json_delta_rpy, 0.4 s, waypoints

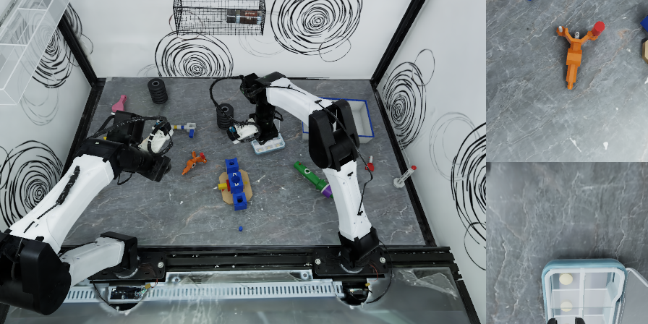R 388 -79 65, 0 0 -100, 96 28 0, 13. L 245 222 152, 43 -25 -87, -50 -86 -1, 50. Camera -196 20 860, 53 -4 -85, -3 -100 3

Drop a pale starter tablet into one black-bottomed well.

{"right": {"position": {"x": 2.0, "y": 1.4, "z": -46.3}, "rotation": {"roll": 0.2, "pitch": -0.5, "yaw": 0.1}, "grip": 0.13}, "left": {"position": {"x": -0.1, "y": 0.2, "z": -0.2}, "grip": 0.55}}
